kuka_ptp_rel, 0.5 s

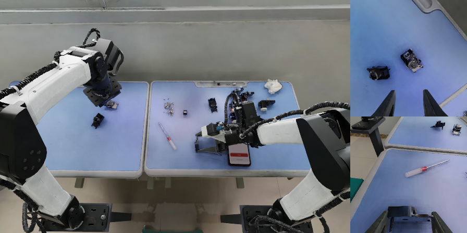R joints 17 105 35 4 -62 -64, 239 -84 23, -6 90 -43, 100 8 3, 56. L joints -15 108 85 -60 -13 -59, 376 247 91, 18 18 -97, 70 -71 0, 37. Camera 2 -1 703, 45 1 -89, 1 -100 0

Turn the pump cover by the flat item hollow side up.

R: PTP_REL {A1 -0.03, A2 -0.10, A3 0.16, A4 -0.41, A5 0.16, A6 -0.13}
R: GRIP(48.8)
L: GRIP(37.1)
